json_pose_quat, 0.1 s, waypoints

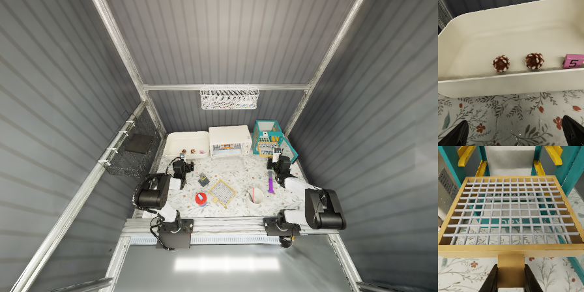R 381 -318 124, 88 -4 -47, -5 -100 1, 26. L 399 306 74, 90 11 -43, 6 -99 -11, 93. Camera -115 49 882, 63 0 -77, -1 -100 -1
{"right": {"position": [0.381, -0.318, 0.124], "rotation": [0.015, 0.857, -0.018, 0.515], "gripper": 0.026}, "left": {"position": [0.399, 0.306, 0.074], "rotation": [0.065, -0.846, 0.003, -0.529], "gripper": 0.093}}

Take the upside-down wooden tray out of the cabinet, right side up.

{"right": {"position": [0.358, -0.316, 0.118], "rotation": [0.013, 0.857, -0.016, 0.515], "gripper": 0.000}}
